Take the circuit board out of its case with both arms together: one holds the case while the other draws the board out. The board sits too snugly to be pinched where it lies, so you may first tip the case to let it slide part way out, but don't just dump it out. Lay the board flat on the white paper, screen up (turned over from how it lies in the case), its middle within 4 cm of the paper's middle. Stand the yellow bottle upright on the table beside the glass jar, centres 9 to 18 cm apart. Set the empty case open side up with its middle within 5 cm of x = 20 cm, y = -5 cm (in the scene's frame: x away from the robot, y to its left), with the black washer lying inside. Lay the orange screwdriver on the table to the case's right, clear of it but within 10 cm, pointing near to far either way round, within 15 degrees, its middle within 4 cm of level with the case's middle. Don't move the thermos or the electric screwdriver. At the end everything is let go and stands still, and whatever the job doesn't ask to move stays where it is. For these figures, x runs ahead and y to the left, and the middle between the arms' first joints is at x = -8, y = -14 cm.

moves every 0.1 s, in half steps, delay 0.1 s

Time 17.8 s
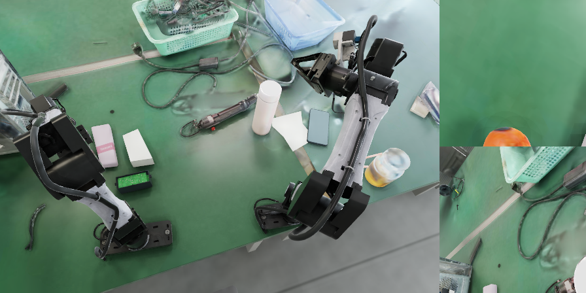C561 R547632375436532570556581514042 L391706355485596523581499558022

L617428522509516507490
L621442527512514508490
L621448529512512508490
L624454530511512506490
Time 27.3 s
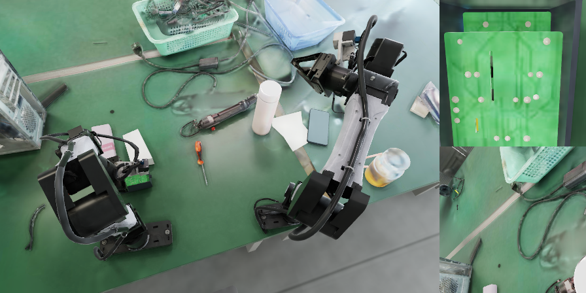C561 R547632375436532570556581514042 L427713327522598505524499403040

L501502497498500501489
L501502497498500501489
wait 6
L504492500501500502490
L509484505
L531472507
L551464510502496499490
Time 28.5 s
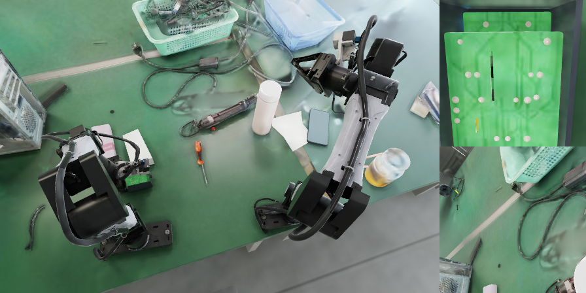C561 R547632375436532570556581514042 L429712327521598503523498403040

L567460516506490500490
L577464521506484500490
L587478517504480499490
L589490512501476497490
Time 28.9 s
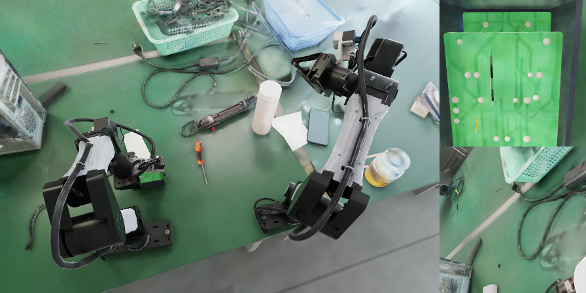C561 R547632375436532570556581514042 L440708328519598502520498402040

L583504508499474496490
L575514511501472497490
L556516512501476497490
L539518510499478498490
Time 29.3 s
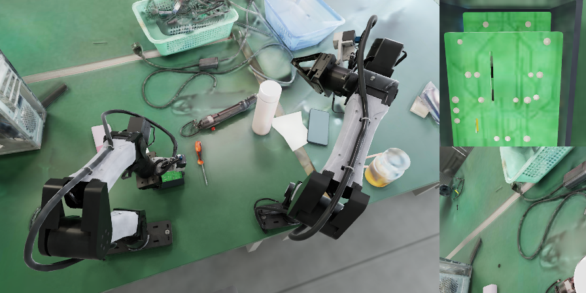C561 R547632375436532570556581514042 L455710329520598503525498403040

L520512512502484499490
L509504512504488499490
L504502509502492499490
L503500507
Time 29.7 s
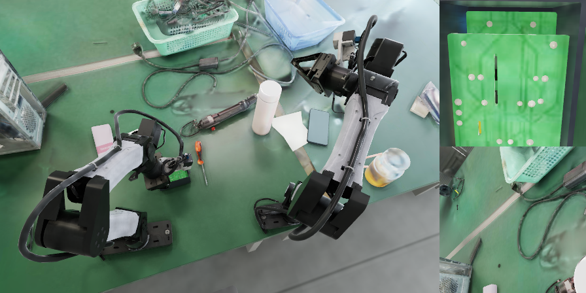C561 R547632375436532570556581514042 L458713330519598504531498405041

L503500507
L503500507
L503500507
L502500510
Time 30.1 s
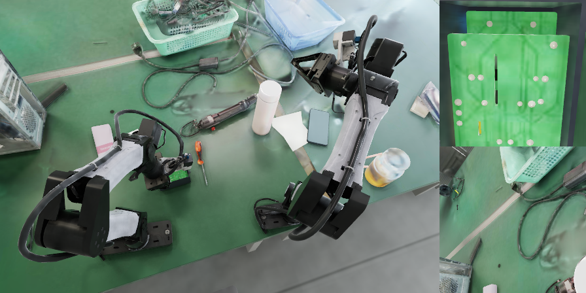C561 R547632375436532570556581514042 L458713330519598504531498405041

L503500507501496497529
L502502506501496497529
L502502499501498493517
L500504494503500490500
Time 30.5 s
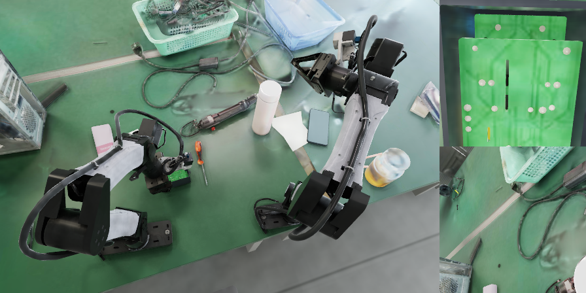C561 R547632375436532570556581514042 L458713330519598505532498405068

L504502494506500476500
L506498500510502466500
L512490504516504455500
L518484508522508448500
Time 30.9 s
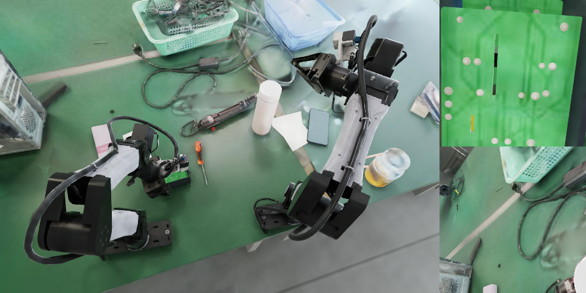C561 R547632375436532570556581514042 L457716328528596505537495407068

L522480511525510445500
L524478512527512444500
L524476512529512443500
L522478511530512441500
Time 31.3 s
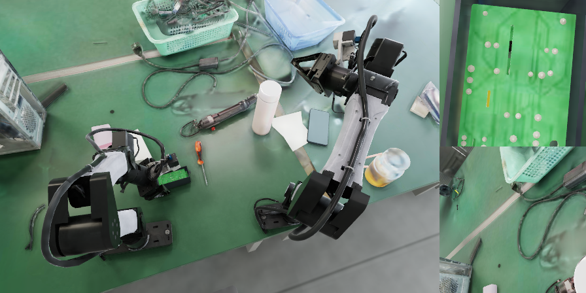C561 R547632375436532570556581514042 L458715329551585514538492408068

L519474514532512444500
L517472517536510449500
L514470518536508462500
L509472518534506471500
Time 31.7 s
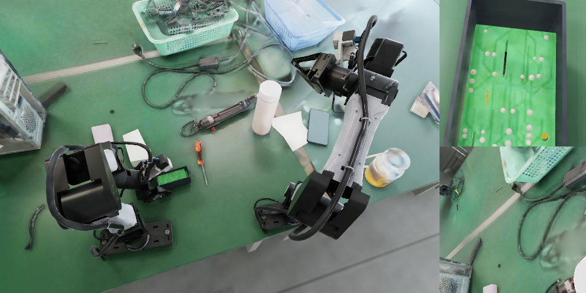C561 R547632375436532570556581514042 L459715329571568519535490407068

L507476517528506483500
L505480513521504487500
L501484513517502493500
L500486511513500495500
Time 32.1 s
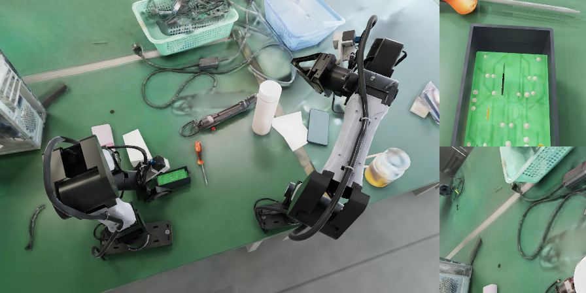C561 R547632375436532570556581514042 L460713330577560523532495406068

L499488509509500496500
L497490510509500496500
L497492510507500497500
L499494507506500498500
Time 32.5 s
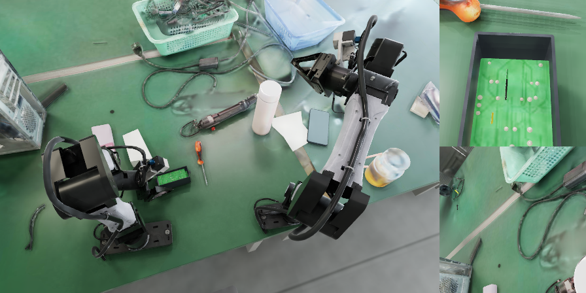C561 R547632375436532570556581514042 L461712331578558525532497405068

L498496505
L498498505
L497498503
L497498503
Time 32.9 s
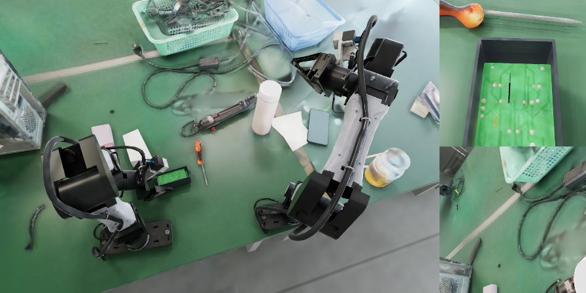C561 R547632375436532570556581514042 L461712331578557526532499405068

L497498503
L498498505
hold
hold
hold
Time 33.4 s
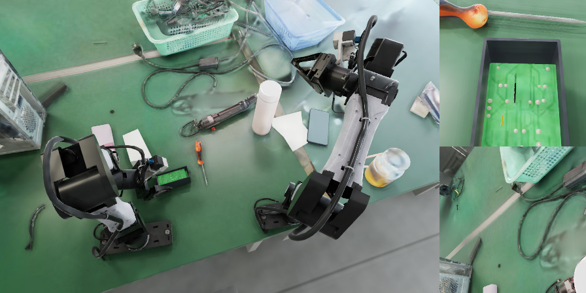C561 R547632375436532570556581514042 L460711332578557526532500405068

hold
L499502496
L498502494
L493504492501500502491
L489504489501500502491
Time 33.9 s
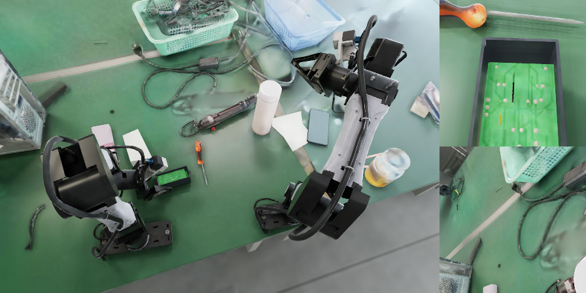C561 R547632375436532570556581514042 L460711331578556526533498406066

L491506488501502504493
L492506490503504503500
L493506494504504505500
L495506498
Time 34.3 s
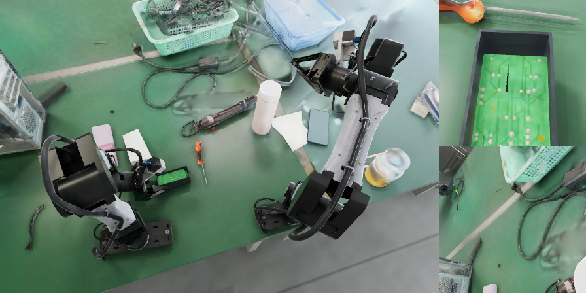C561 R547632375436532570556581514042 L459711330579556526533498406057

L497504497
L497504497
L497504499501502504471
L497504499499500503471
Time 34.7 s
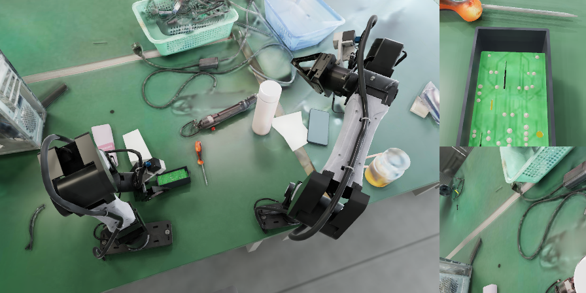C561 R547632375436532570556581514042 L459712330579556526532499405050

L497502499499500503487
L499502498499500503489
L497502499499500503489
L499502498499500503489
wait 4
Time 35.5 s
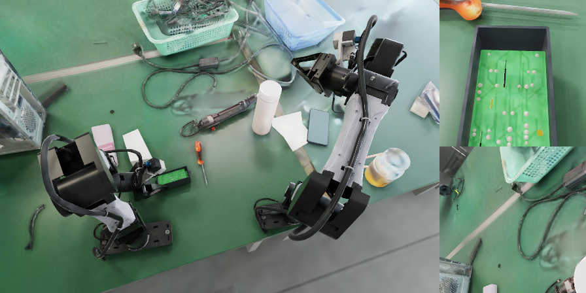C561 R547632375436532570556581514042 L459712330578556526532499405041

hold
hold
hold
hold
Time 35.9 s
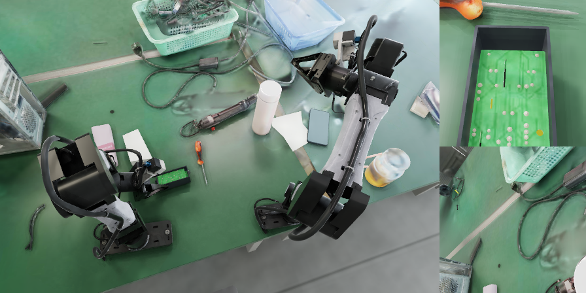C561 R547632375436532570556581514042 L459712330578557526533499405041

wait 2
L497482508504500500490
L492464518510500503490
L497426525521502504490
L505392535536502499490
L520368544557502492490
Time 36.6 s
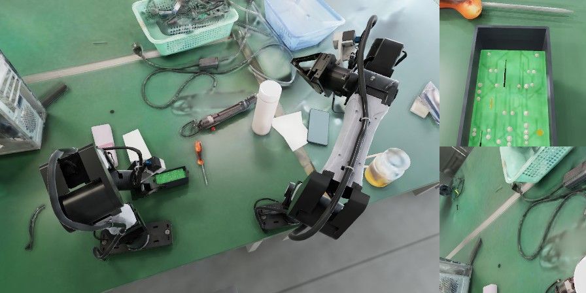C561 R547632375436532570556581514042 L457707329575561527531503405041

L532360548570504487490
R500502500 L542356550580506483490
R500506500 L545354553582510478490
R488510485497498503500 L548362550573512473490
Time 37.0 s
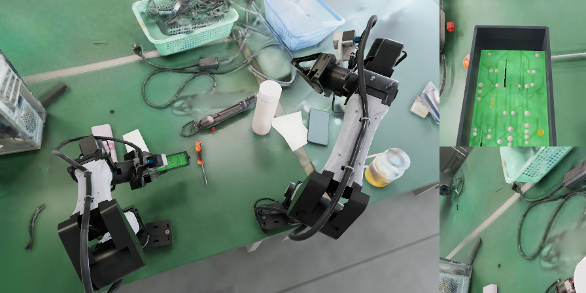C561 R547632375436532570556581514042 L459690337571553546526541413041

R474516472495498509500 L553376535560516467490
R441520444491498514492 L554398522545518467490
R416518424488496520492 L551414514533518470490
R399512415486498525491 L546422514526518473490
